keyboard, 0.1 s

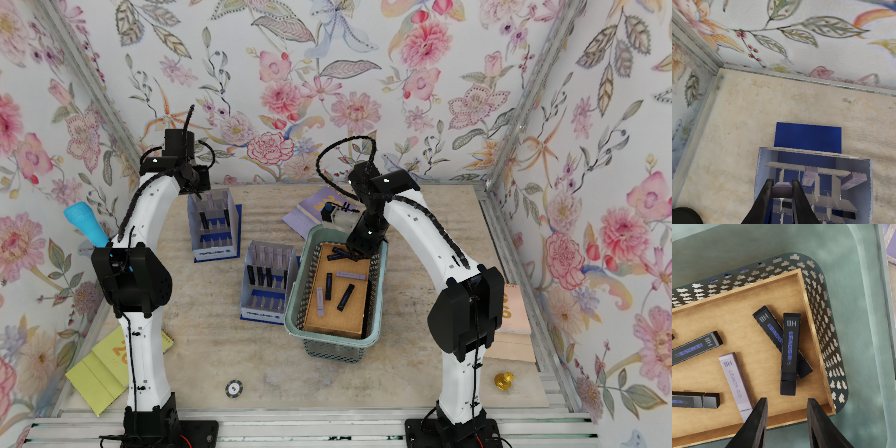R 45 691 477, -25 97 9, 44 3 90, 28. L -402 693 711, -22 76 61, 97 10 23, 13. Camera 884, -1 78 63, 100 1 0

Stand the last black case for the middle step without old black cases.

R> x1 L> a1 x6
